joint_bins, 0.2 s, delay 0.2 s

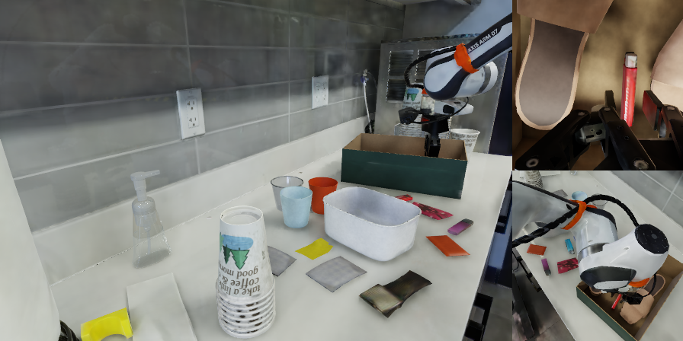R joints 99 -48 -136 -97 -42 127 130, 490 -455 49, 0 0 -100, 50 -87 -1, 30. Camera 84 534 373, 75 -58 -32, -62 -79 -4

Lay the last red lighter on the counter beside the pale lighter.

128 127 128 128 127 129 128 90
